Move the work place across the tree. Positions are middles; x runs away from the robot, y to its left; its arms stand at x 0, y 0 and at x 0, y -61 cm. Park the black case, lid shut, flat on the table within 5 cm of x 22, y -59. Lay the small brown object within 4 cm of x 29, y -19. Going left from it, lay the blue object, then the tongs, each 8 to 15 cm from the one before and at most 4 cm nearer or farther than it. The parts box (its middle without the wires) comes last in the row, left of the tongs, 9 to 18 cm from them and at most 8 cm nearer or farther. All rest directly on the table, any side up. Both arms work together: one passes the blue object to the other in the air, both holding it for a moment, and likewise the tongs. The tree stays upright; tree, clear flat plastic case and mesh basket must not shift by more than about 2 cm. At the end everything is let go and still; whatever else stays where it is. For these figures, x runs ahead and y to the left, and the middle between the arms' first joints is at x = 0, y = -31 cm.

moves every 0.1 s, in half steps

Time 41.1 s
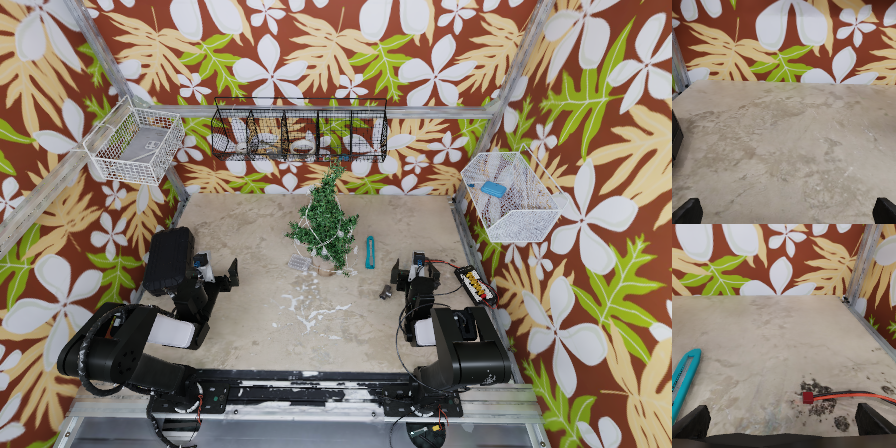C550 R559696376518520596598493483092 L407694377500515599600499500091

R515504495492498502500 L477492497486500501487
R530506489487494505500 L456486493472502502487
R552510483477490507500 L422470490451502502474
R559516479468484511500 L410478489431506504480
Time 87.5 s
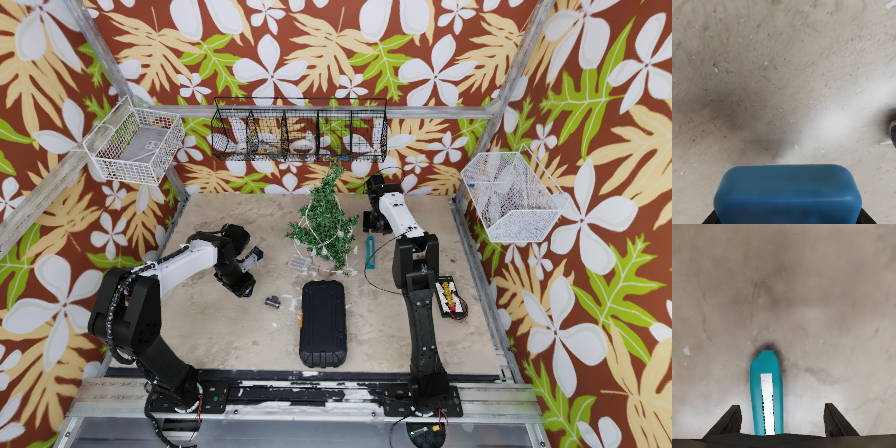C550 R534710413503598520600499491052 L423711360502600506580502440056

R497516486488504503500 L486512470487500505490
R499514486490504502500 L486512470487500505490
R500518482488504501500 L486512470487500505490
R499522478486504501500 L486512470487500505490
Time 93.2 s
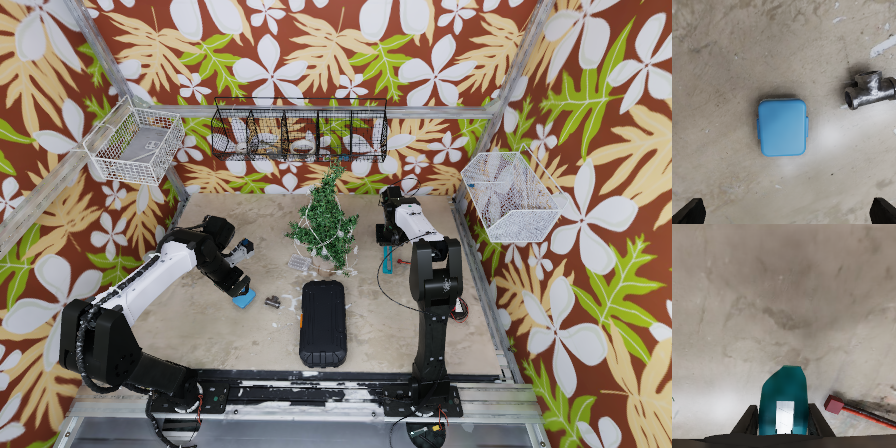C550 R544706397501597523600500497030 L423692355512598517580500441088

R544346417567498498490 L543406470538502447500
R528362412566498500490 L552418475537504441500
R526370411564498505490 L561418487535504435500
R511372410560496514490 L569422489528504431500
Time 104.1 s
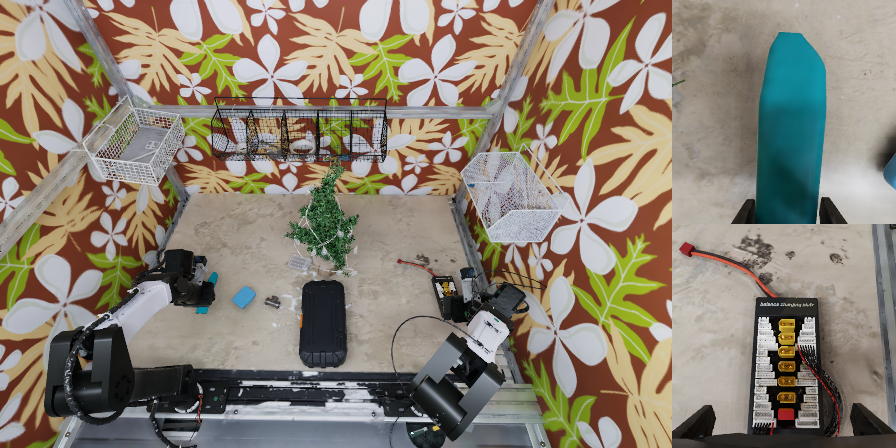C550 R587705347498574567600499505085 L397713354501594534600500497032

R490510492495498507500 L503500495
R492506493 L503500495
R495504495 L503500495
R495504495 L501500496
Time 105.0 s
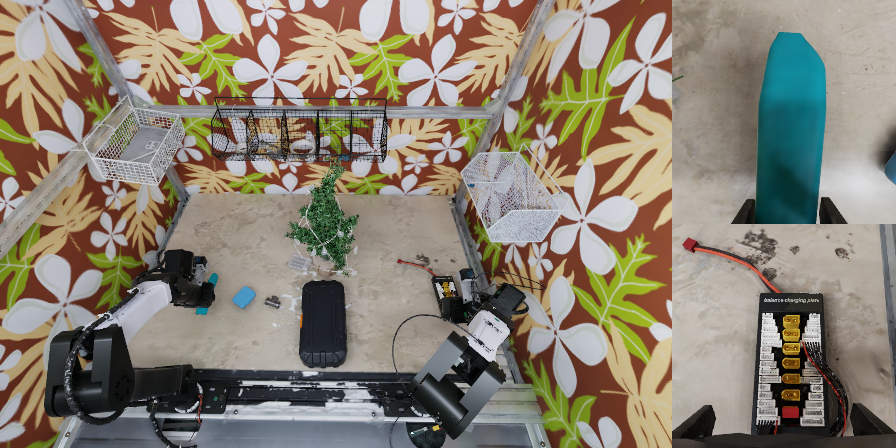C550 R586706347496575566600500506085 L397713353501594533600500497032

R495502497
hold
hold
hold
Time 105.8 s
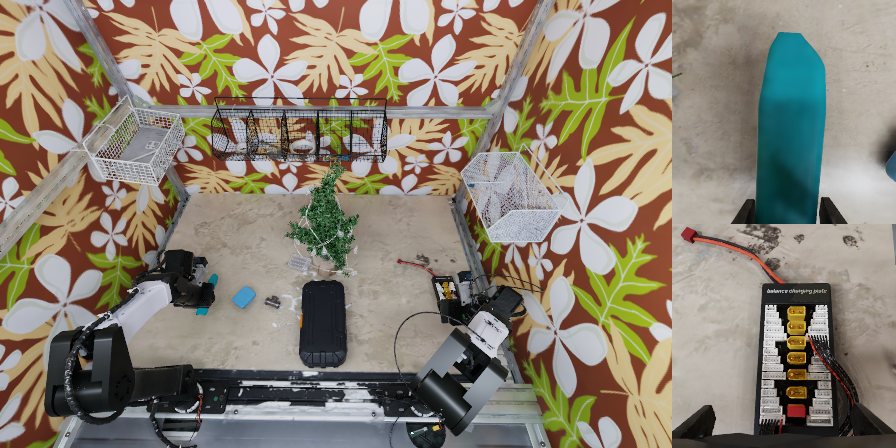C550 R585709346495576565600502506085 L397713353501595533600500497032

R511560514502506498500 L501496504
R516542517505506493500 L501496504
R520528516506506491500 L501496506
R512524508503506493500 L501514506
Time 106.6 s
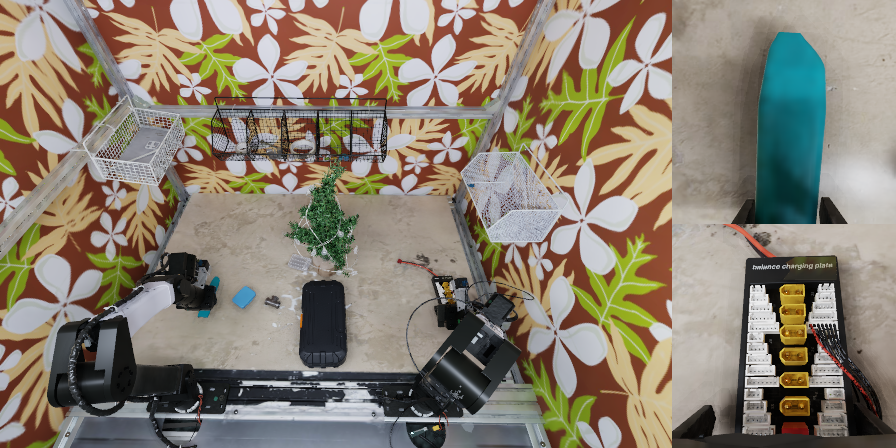C550 R586720348495575566600502505085 L397718353501595531600500497032

R506518501 L501520506
R503516497498504498460 L501514504504500501534
R501514496498504498460 L502512502502500502534
R499512494496504499460 L502510498502500500528
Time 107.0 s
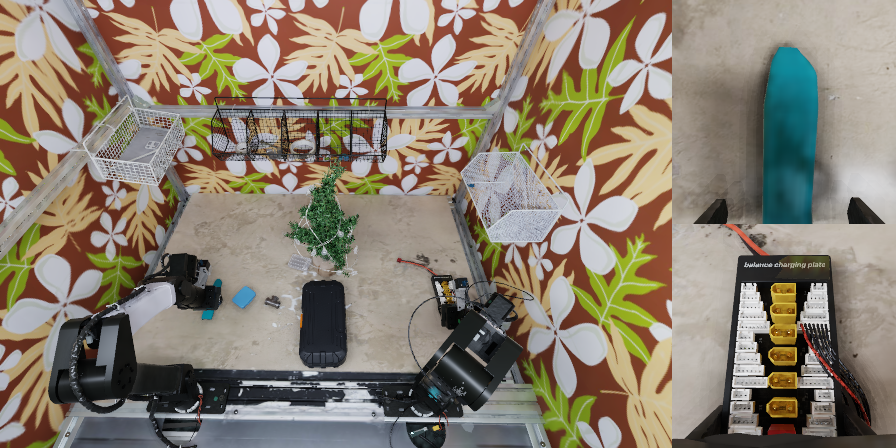C550 R587720348496574567600501505067 L397719354501594533600500497063

R499512494496504501460 L503510495
R499512494496504501460 L503510493
R499512494496504501490 L503510493
R499512494496504501490 L503510493
R491480494496504501490 L502478491
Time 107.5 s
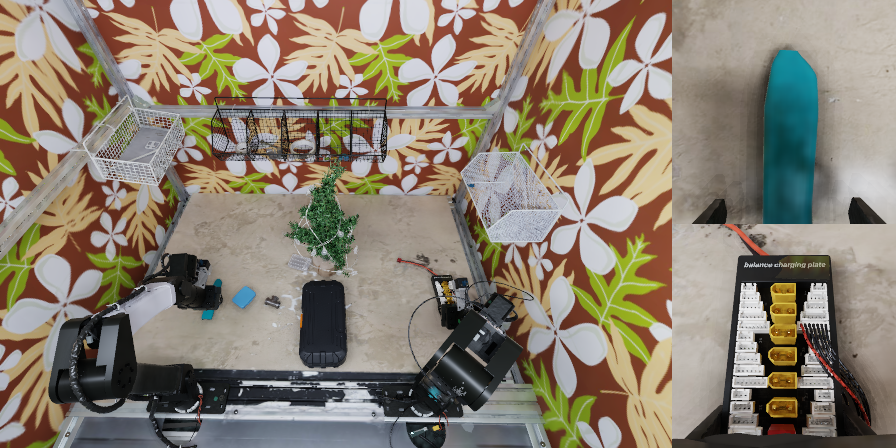C550 R587720348497574567600501504067 L397719354501594533600500497064

R483448496496504501490 L502444489
R472396492496502501490 L509392492498494500500
R471352496500498498490 L512354497498488500500
R470328486500492498490 L530356498483470497500
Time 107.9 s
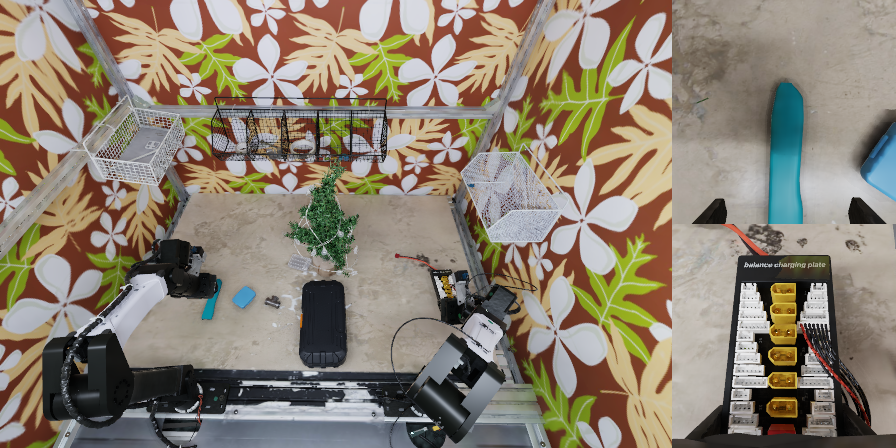C550 R584709347497575566600500505067 L397705357501593537600500498064

R460334466494488501490 L547378490468452495500
R445364444489476506490 L561410477455436491500
R435384436488464509490 L560432467449426490500
R427408438491450508490 L564450447448418488507
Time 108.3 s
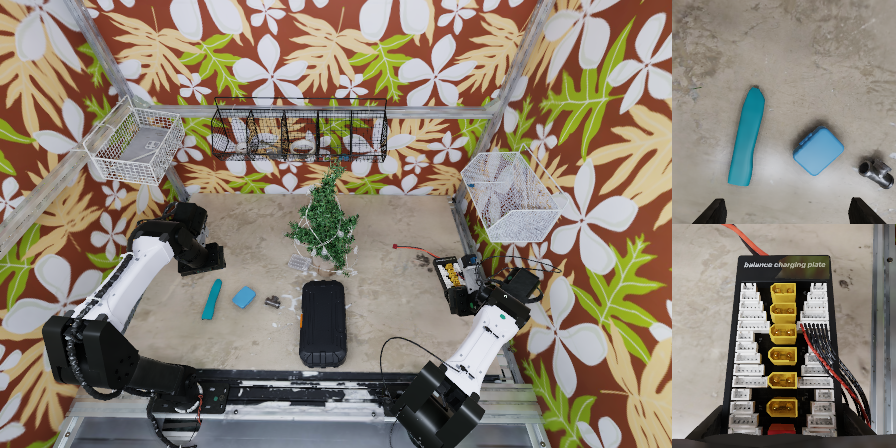C550 R580682342492577564599498515067 L410682362500597525597494522066

R421420445498438509490 L569458438450416488507
R410440452502428510490 L576474423452416486511
R405448457506422509490 L583482417454416483508
R386454463509426506490 L592492413453416479512
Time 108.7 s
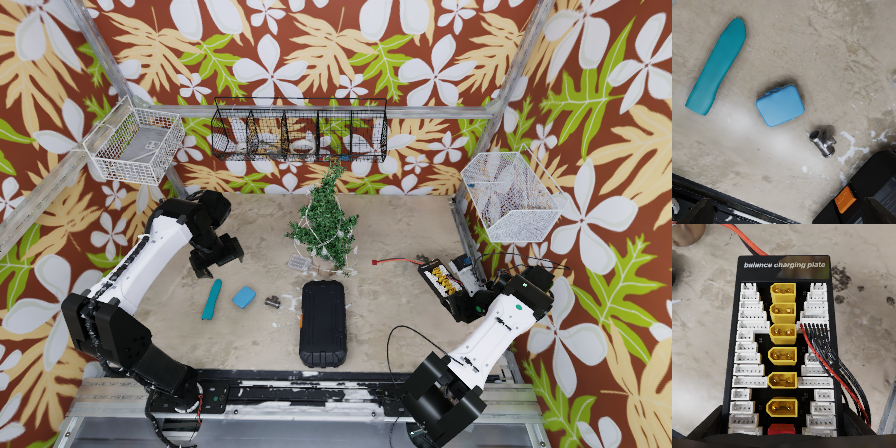C550 R571675335472578555590501544067 L424676356504600507583493556080

R373456468511430506490 L598492414455416479508
R347462473511442506490 L587496426461426482509
R332464479509454506490 L572496436466434485505
R324472480508466509490 L542498456476454491500
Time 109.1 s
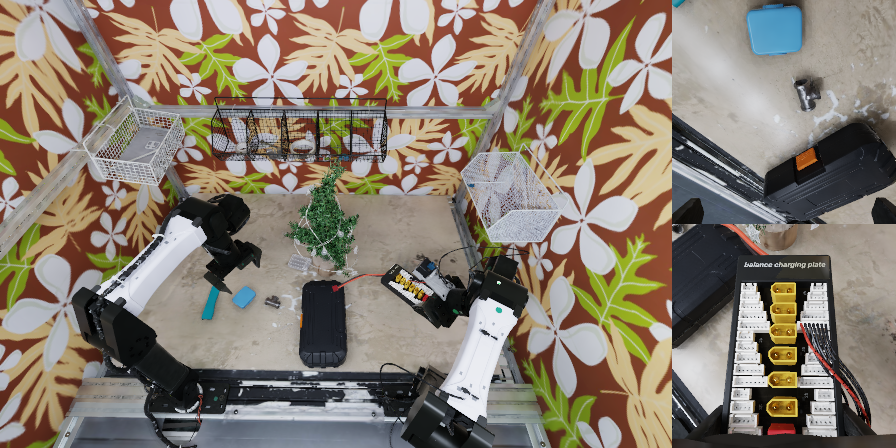C550 R546671331454577545567497574067 L437675347514599494561496579090

R331482485503480512490 L520498469481470496500
R346492498498494511490 L508500478486482501500
R356494516500506508490 L502502481488490503500
R361498538502516508490 L501502484490494502500
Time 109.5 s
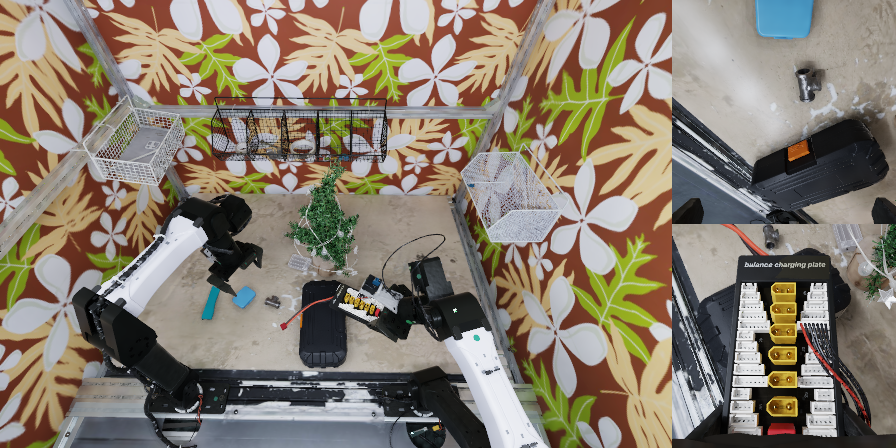C550 R517672322443578528546502589067 L439674346516598493554497584090

R360494552508524510490 L500504482490496502500
R352498564513526514490 L501504484491496504500
R344498566518526519490 L499504484493496504500
R338498567523524524490 L499504484493498504500
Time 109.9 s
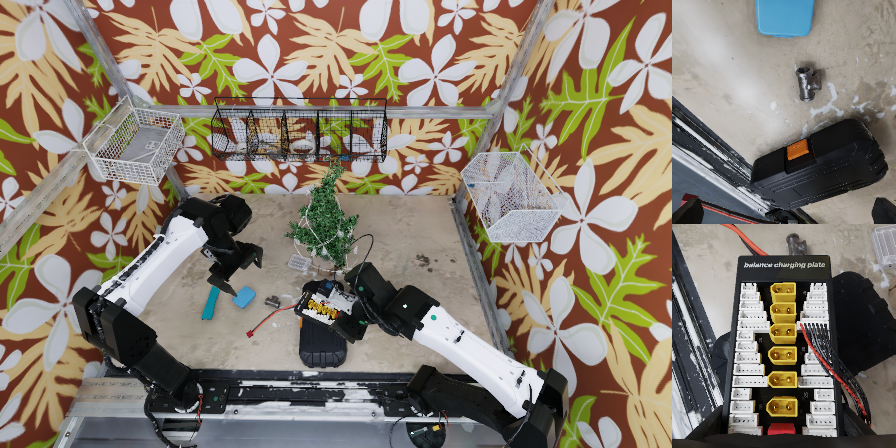C550 R494681323447581524545504589067 L439674346517598492553497585090

R335496568524524528490 L499504484493498504500
R328494567525522531490 L499504484493498504500
R322492567526520533490 L499504484493498504500
R339476561526518535490 L499504484493498504500
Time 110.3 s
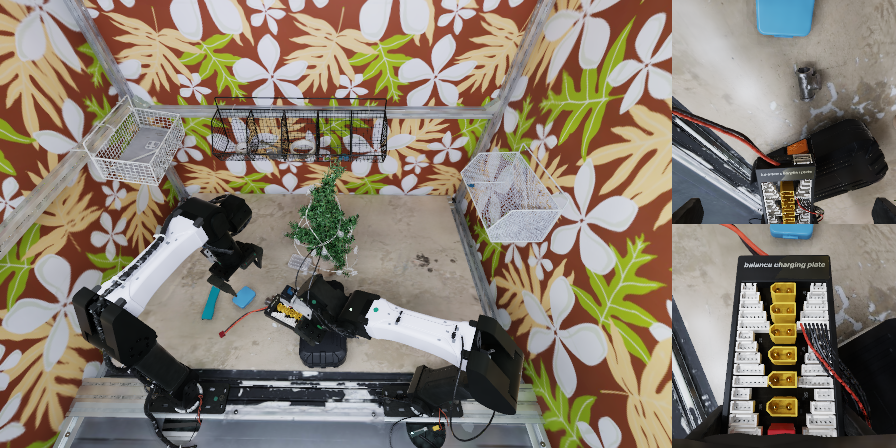C550 R472693327448581526548502588067 L439674346517598492553498585090

R353454560527516539490 L499504484493498504500
R397430553525514540490 L499504484493498504500
R430422544522512536490 L497504486493498504500
R454424534518510529490 L498504490
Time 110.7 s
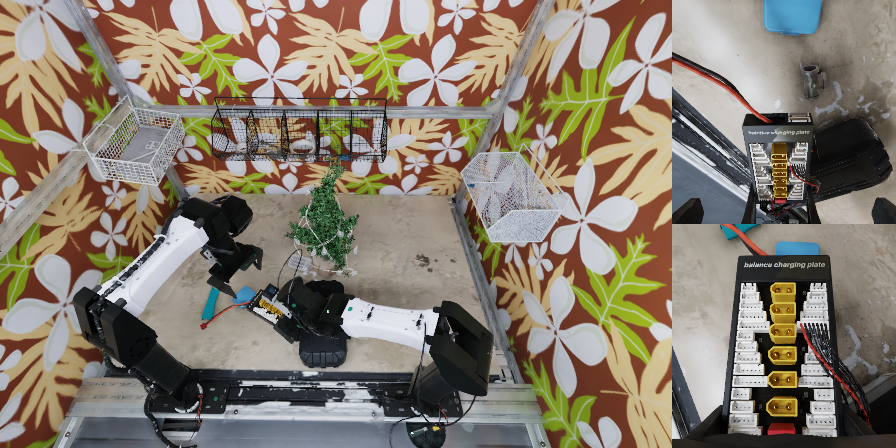C550 R461694330444577531550501586067 L439674345516598491552500585090

R461430529518508525490 L499504494
R465434526515508523490 L499502496
R467436526515506521490 L499502496
R466438524515506521490 L499502496
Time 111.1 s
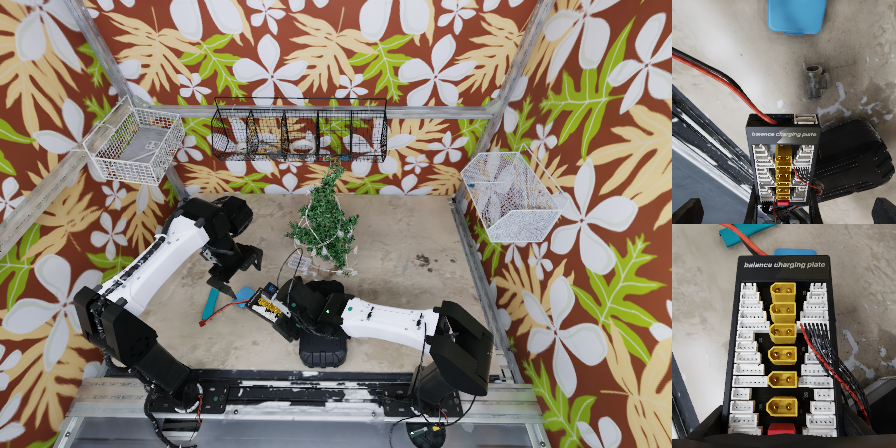C550 R461694331443576533551501586067 L439674344515598490552501585090

R468438523515506521490
R468440523515506521490
R468440523515506521490
R468440523515506521490
R468440523515506521490
R468440523515506521490
R472444520512506520490
R477454515510504516490
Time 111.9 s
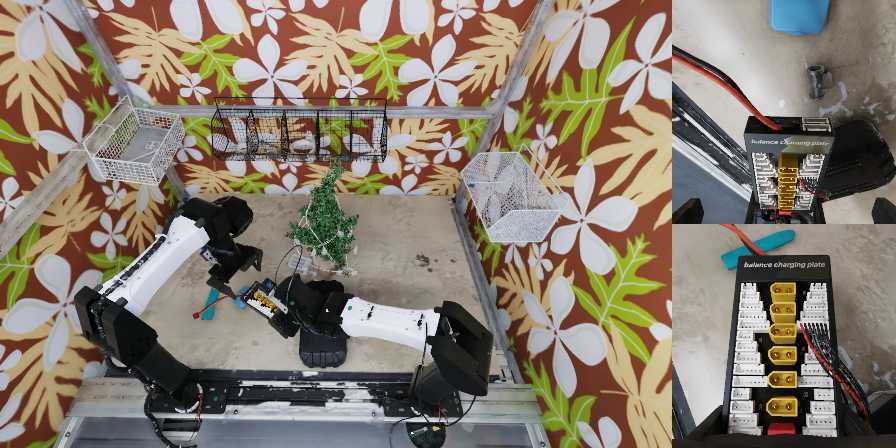C550 R458689333440571537553501585067 L439674344515598489552501585090

R488470509506502511490
R495482505503502505490
R497484503
R497484503
R496486501
R496486501
R496486501
R496486501
R497486503
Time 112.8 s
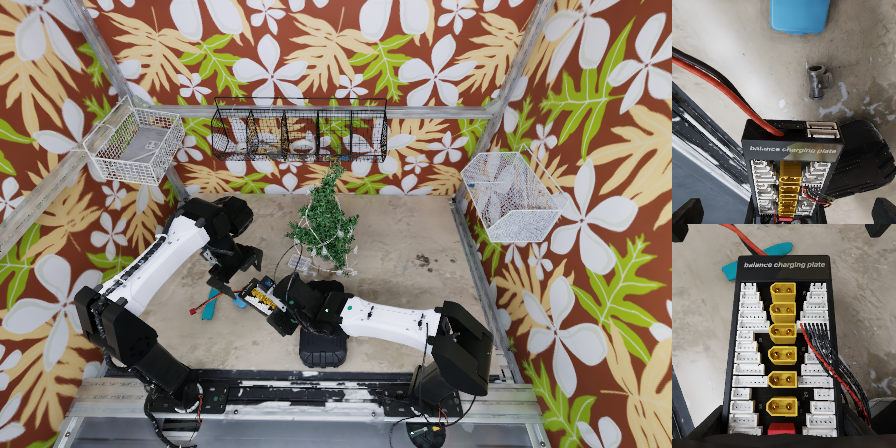C550 R457688334439570538553501584067 L439674344515598489552502585090

R498488500
R498490500
R498490500
R498490500
R500490502
R500490502
R498490502
R498490502
R498490502
R498490502
R500492500
R500492500 L506526499500502498500
R500492502 L510552498
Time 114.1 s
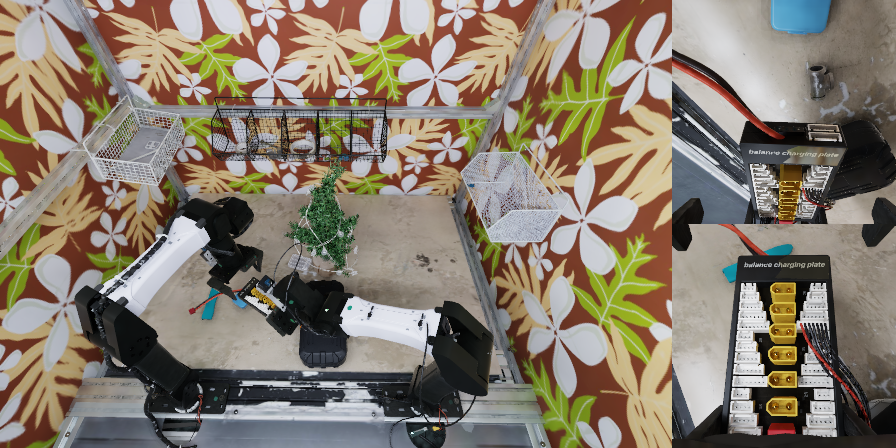C550 R457687334439569538554501584067 L439677343515598487552503585090

R500492502 L514574497
R500492500 L519574504503504495500
R500492500 L519550512509502494500
R500492502 L516530517510500492500
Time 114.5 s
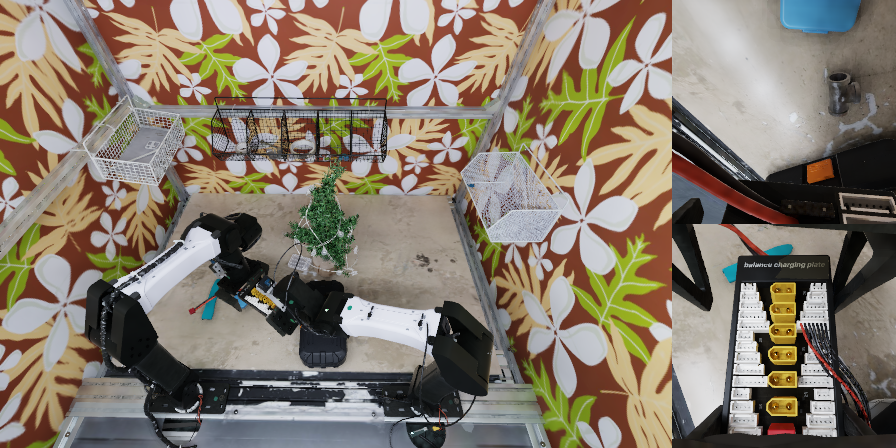C550 R457687334439569538554501584067 L440688341513598483554507584090

R500492502 L512512516511500494500
R500492500 L508504510509500494500
R500492500 L506498509507500496460
R500492502 L503498505505498497460
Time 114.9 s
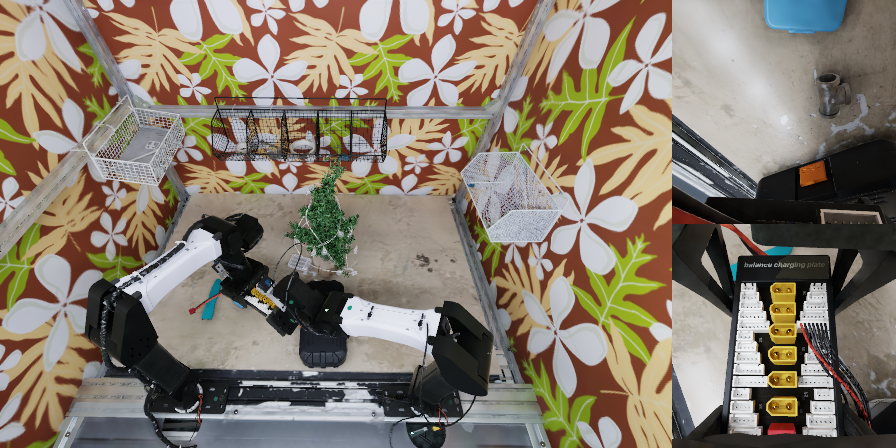C550 R457687334439569538554501584067 L441689343515598485554504584069

R500492502 L501498504505498497460
R500492502 L500498502503498497460
R500492502 L500498502503498497460
R500492502 L500498502503498497460
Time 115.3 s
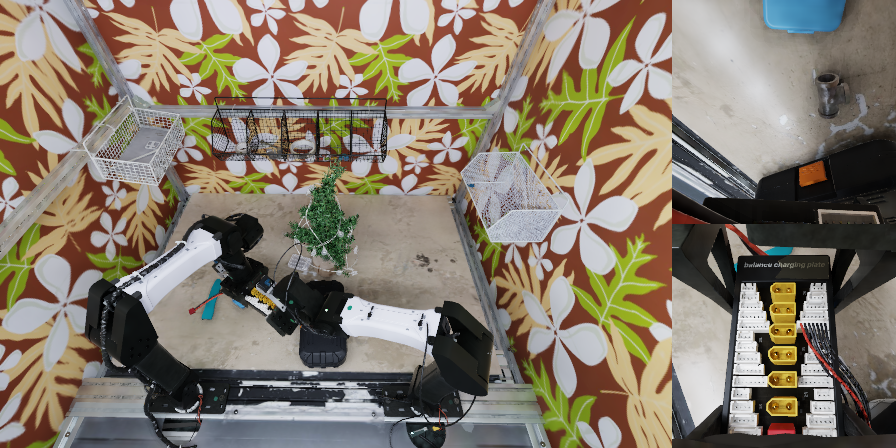C550 R457687334439569538554501584067 L441689343515598486554504584067

R500492502
R500492502
R500492502503500503521 L500496502
R498490502503500503521 L500496502
R498492502501500504518 L500496502
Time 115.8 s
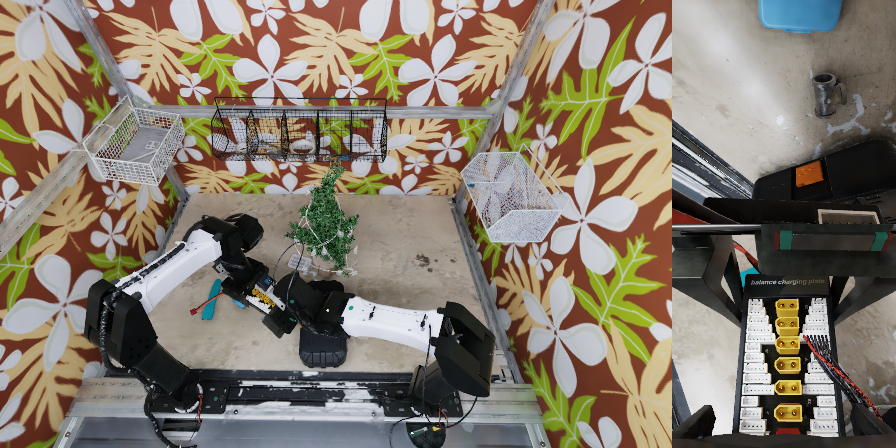C550 R456684334436566540553501585086 L442690343516598487553503585067

R506508499 L498494498
R507520496496500493500 L497494497
R509524496496500491500 L497492497
R522492489496500491500 L497492497
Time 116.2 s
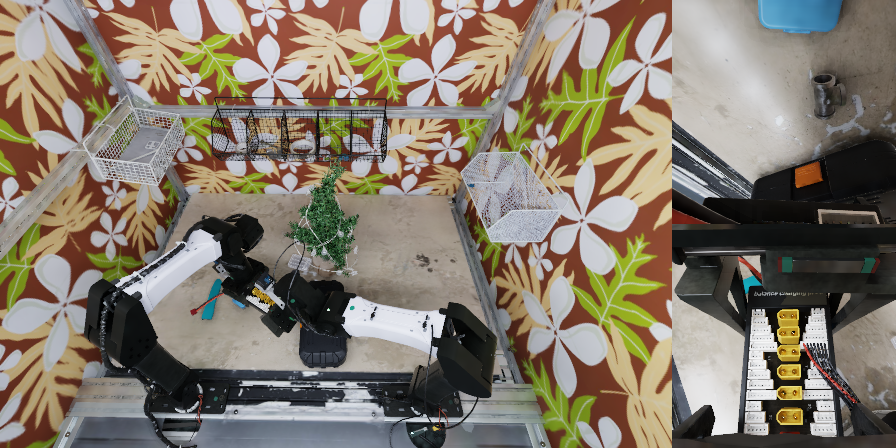C550 R455683334435565540553501585086 L442690343516598487553503585067

R537460480496500491500 L498492498
R546460476493492477500 L498492498
R549482473490484461500 L498492498
R544552478486472435500 L465490516502518500490
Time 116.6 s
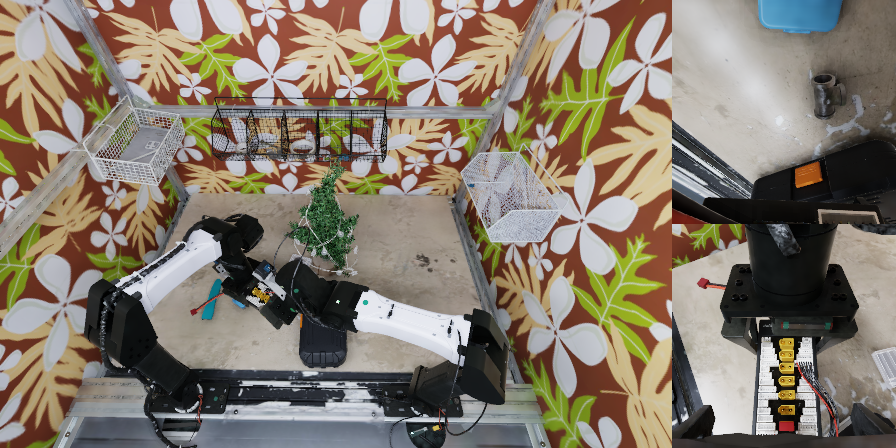C550 R457667334433562541552499586086 L442690343516598487554503584067

R542618479482462414500 L429488533502534500490
R541660481477456401500 L380488558504558499490
R547670482476454397500 L350488575502578502490
R553654479476452399495 L341504571500594502490
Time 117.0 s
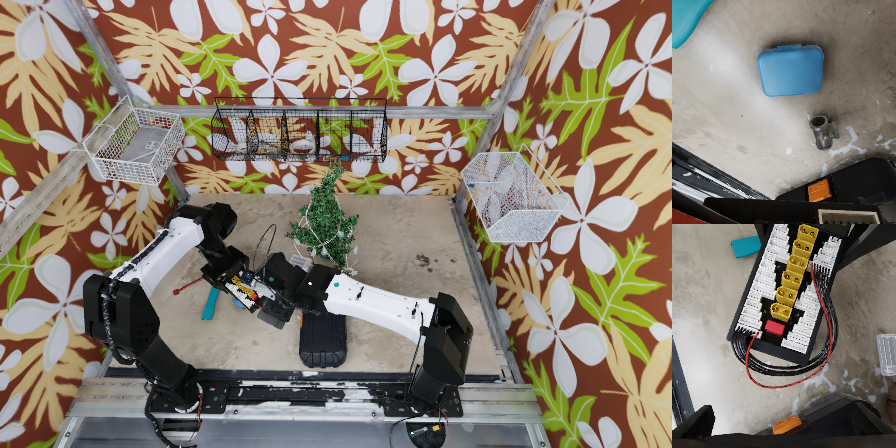C550 R456680335454584529534486593085 L424689354515598487568500573067

R555636478477450403495 L341516560497606503490
R559634477478454405500 L350530542492612502490
R564636474478458407500 L354538535490614500490
R572648472480472414500 L358550526488612501490
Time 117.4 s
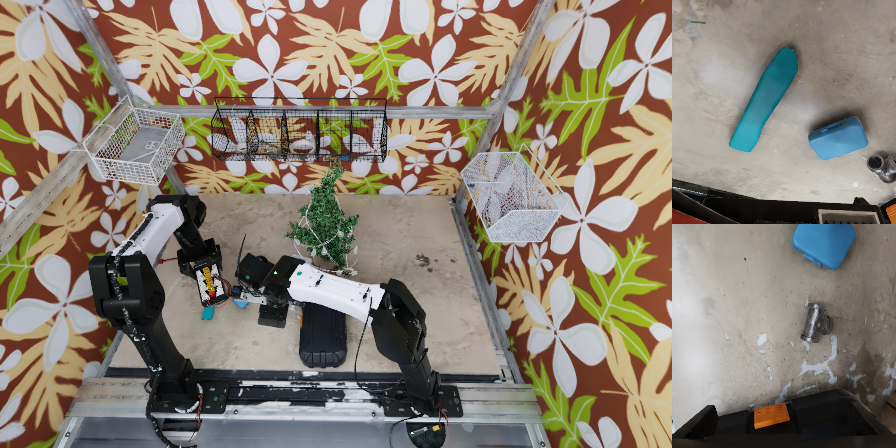C550 R456695337480596519511483598082 L400694364507598480593500537067

R573654468481482422500 L362558523486612501490
R569638467484490434500 L364564523486610501490
R563618470486494444500 L363566529488608501490
R582580474488496453500 L389570528492588500490
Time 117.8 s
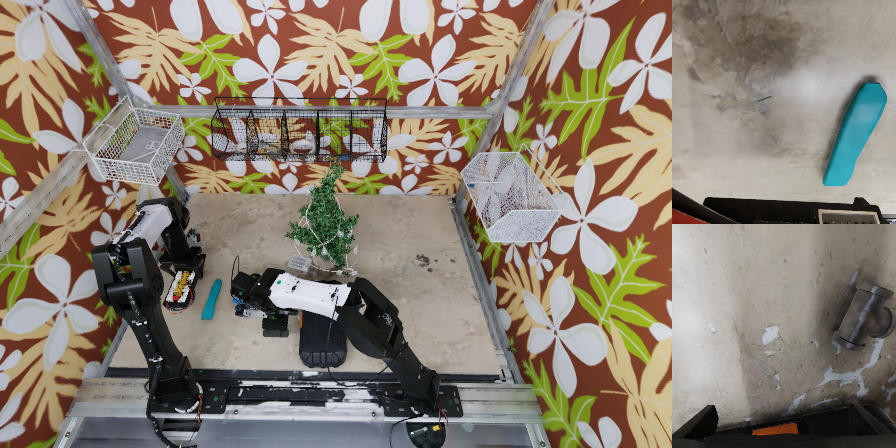C550 R459712336501599517503483599082 L380705367498596473600499491067

R605550476489498457500 L413574523494570501490
R646538475488498455500 L448568515497548503490
R673522475489498457500 L471564508497532503490
R683508484491498465500 L482554502497518503490
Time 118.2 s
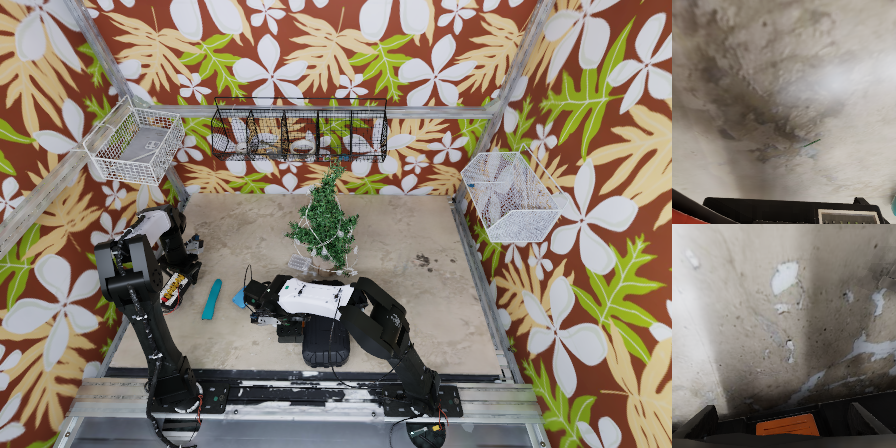C550 R469717334509598516501484599082 L373714369493596473596499471067

R695506485491498465500 L484546501497512503490
R709516482488496464500 L485536499497508503490
R709522474486492462500 L487530497495506503490
R706524470484490465500 L487522495495506503520
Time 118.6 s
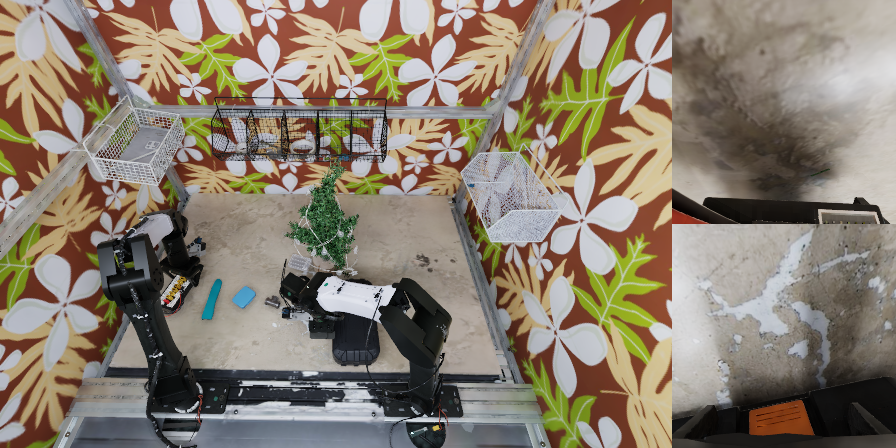C550 R494714336509598519504480598082 L373719370492597475595500468067

R702524467482488465500 L488516492493506504520
R700524468481490467500 L488514492492506502517
R697524466479492468500 L490514492492504502500
R676526461477492468500 L490466492494504501500
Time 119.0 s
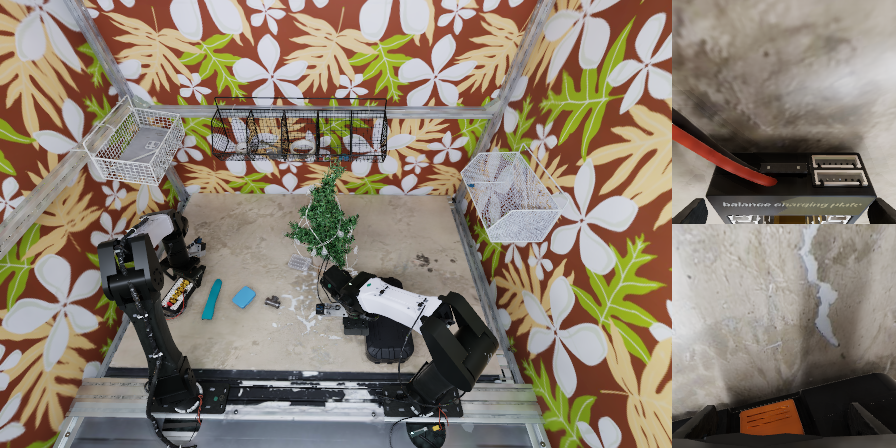C550 R517714339511597523506477597082 L373719370492596475595500468085

R654526453475492469500 L490420492494504501500
R583488448472484494500 L495384487507502496500
R525448446473480518500 L499366478523500493500
R482416443471478539500 L508364459538496486500
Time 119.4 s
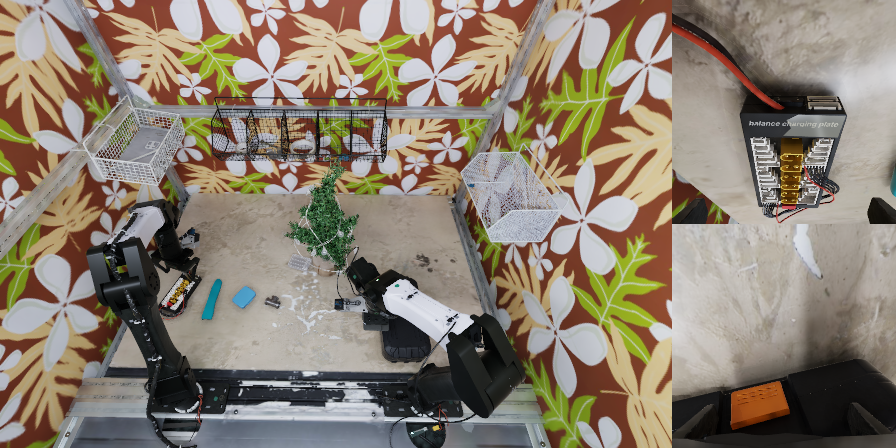C550 R526707341505596526505474596082 L372703370492598482595502469085

R457404442470476551500 L513372456547494482500
R470450437467480536500 L514424468533498483500
R491498430463484516500 L510468492518502488500
R505532429461488500500 L508504507504504491500
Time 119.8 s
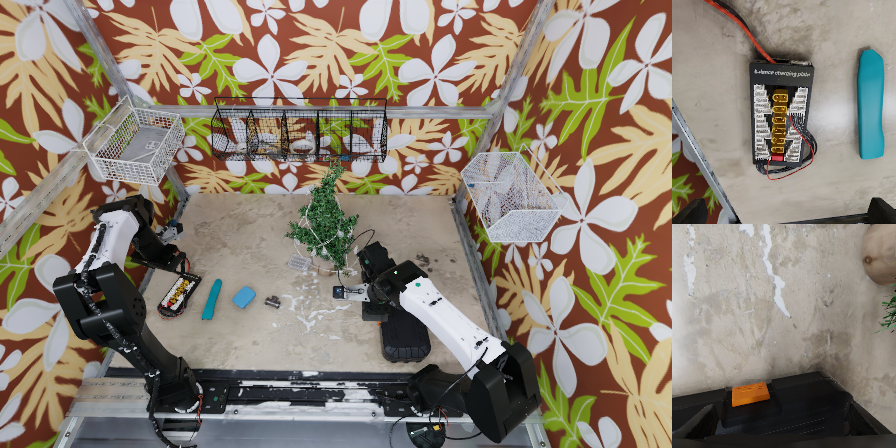C550 R519693340482595527503473596082 L373689364498600500596502473085

R513536438464492495500 L503516505499504494500
R515534446468494493500 L499514506499504496500
R517534447470496492500 L497514505
R518534449470496492500 L497514507
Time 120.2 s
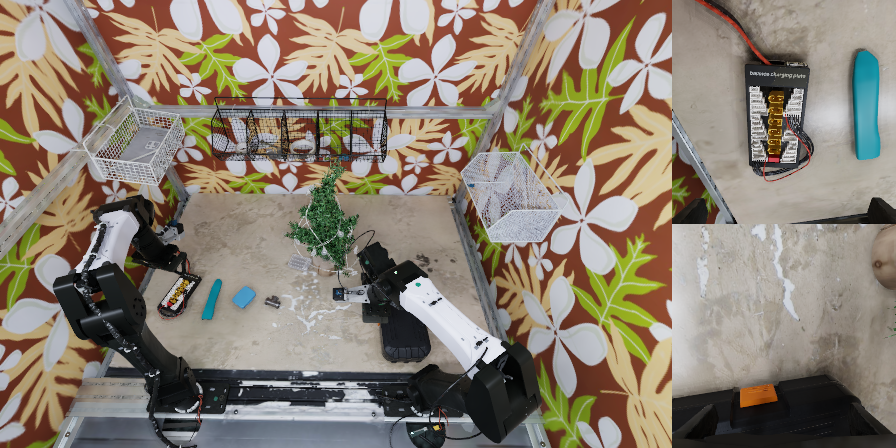C550 R519693339481595524502476597082 L374689364499600500596501473085

R516534452472496492500 L497514507
R516532452472496492500 L497512507
R518532451472496492500 L495512507
R518532451472496492500 L495512507
R518532451472496492500 L495512507
R518534451472496492500 L495512507
R518534451472496492500 L497512507
R517532455474496491500 L497512505
R516530458476496491500 L497508505
